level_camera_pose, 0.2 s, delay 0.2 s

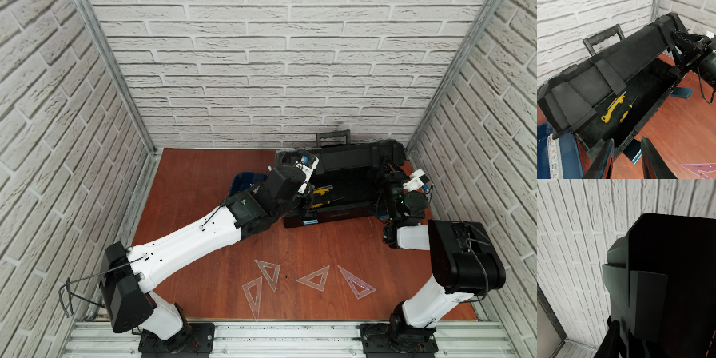R 364 623 566, -7 -25 97, -4 97 24, 17. L 100 572 429, 53 48 70, 80 0 -61, 27. Camera 878, 0 78 62, 100 0 0
R591656392493475597496597524017 L525643357553548570580500439027

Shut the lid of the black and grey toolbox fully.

R591655391492474596496597525040 L525643357553548570580500439022
